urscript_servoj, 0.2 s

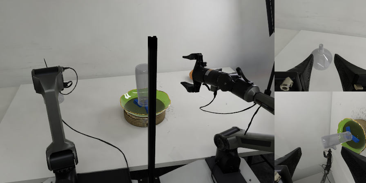R joints 20 34 -30 12 12 88, 236 -195 303, 90 39 -19, -24 8 -97, 100. L joints 11 115 -69 -1 -15 -1, 549 407 120, 88 20 -44, 22 -98 0, 51. Camera -665 126 747, 86 -12 -50, -15 -99 -2
servoj([0.3487, 0.5861, -0.5276, 0.2113, 0.2170, 1.5347]) # right
rq_move(0) # right
servoj([0.1862, 2.0066, -1.2070, -0.0171, -0.2679, -0.0173]) # left
rq_move(125) # left

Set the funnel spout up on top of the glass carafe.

rq_move(1) # right
servoj([0.2012, 2.0352, -1.2000, 0.0130, -0.3116, -0.0434]) # left
rq_move(127) # left
